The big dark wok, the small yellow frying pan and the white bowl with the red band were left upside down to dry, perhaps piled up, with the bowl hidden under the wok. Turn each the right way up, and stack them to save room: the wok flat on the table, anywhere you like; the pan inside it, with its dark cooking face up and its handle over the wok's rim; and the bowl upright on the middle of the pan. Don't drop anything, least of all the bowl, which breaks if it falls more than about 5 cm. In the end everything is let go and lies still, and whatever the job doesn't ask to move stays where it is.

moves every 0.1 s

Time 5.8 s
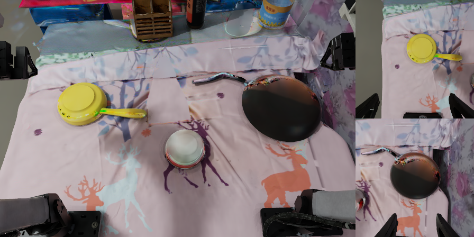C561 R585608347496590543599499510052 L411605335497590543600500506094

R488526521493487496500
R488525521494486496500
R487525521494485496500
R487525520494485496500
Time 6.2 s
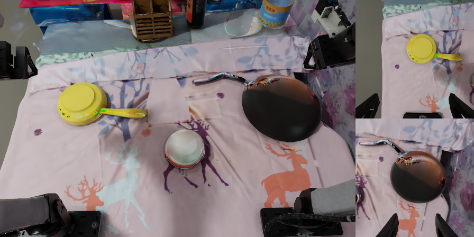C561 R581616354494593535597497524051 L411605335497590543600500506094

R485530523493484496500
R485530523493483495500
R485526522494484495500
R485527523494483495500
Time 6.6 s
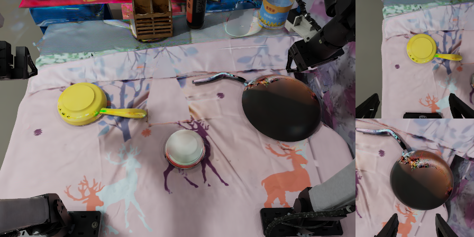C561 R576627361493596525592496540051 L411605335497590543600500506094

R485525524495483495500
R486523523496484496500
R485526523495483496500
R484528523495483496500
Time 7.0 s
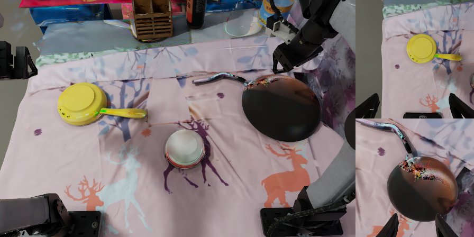C561 R571637368493598518584496554051 L411605335497590543600500506094

R484526522495483496500
R483529521495483495500
R484530520494482495500
R485529519495483496500
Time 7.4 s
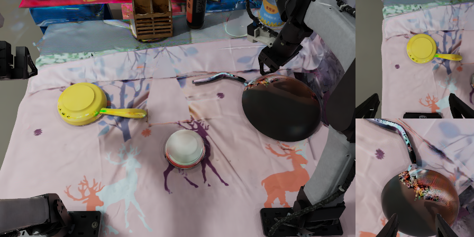C561 R566647376495599512574495567051 L411605335497590543600500506094

R485529518495483496500
R487526515495485496500
R488522513495486496500
R489519510496488497500
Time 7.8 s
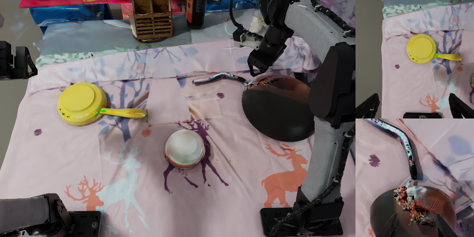C561 R562656382497600509564495576051 L411605335497590543600500506094

R493513504496491498500
R494511501496492498500
R495509501496493498500
R494510501496494498500
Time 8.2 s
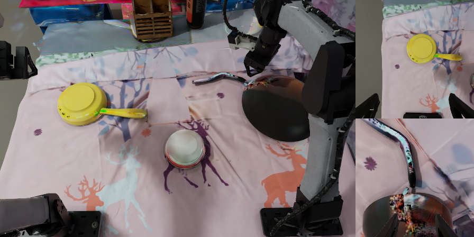C561 R560659385498600509559494580050 L411605335497590543600500506094

R494511499495494498500
R495511497495495499500
R495510497495495499500
R495510497495495499500
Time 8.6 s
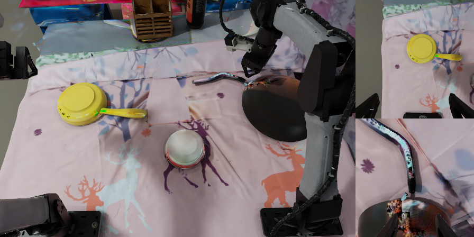C561 R559661386499600508556495583050 L411605335497590543600500506094

R495508497496495499500
R496506495495496499500
R497504494496497499500
R498503494496498499500
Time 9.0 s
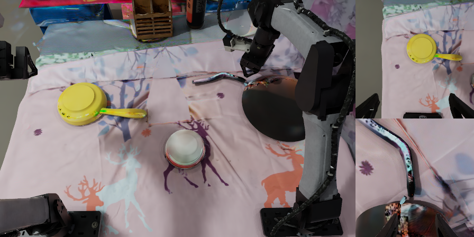C561 R558662387499600508554494584050 L411605335497590543600500506094

R498504492495498499500
R498504492495498499500
R498503493496499499500
R499502494497499500500
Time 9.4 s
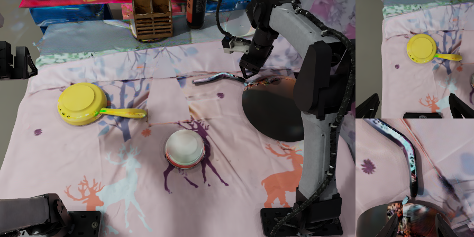C561 R558663385499600505553496585050 L411605335497590543600500506094

R500501496
hold
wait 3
R499509501
R498518503500502500500
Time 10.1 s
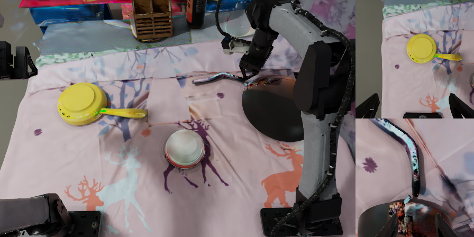C561 R558663385500600504553497585050 L411605335497590543600500506094

R498528504
R497535505
R497528505
R497524506
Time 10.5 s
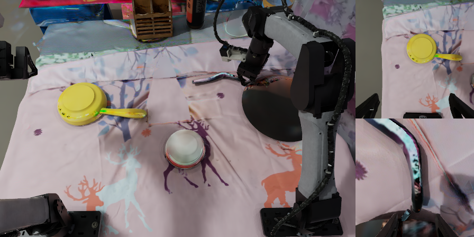C561 R558672385500600502553499585050 L411605335497590543600500506094

R497519507502502500500
R497517505502502500500
R497518504
R498517502
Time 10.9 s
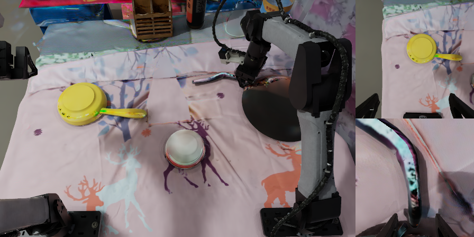C561 R557676386500600503553498585050 L411605335497590543600500506094

R498516502
R498514502
R498514501
R498514502
